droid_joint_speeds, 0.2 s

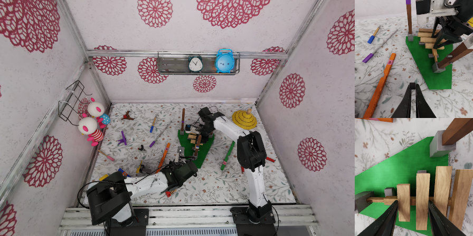R joints 24 130 105 -55 -17 -52, 413 -69 45, 4 31 -95, 98 -20 -2, 57. L joints -63 88 42 -8 -39 -41, 256 48 92, 79 -12 -61, -15 -99 -1, 10. Camera -93 83 909, 62 -3 -79, -2 -100 2

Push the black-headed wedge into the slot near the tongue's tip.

[-0.01, -0.01, -0.01, 0.02, -0.02, 0.00, 0.82, 0.00, 0.00, 0.00, 0.00, 0.00, 0.00, 1.00]
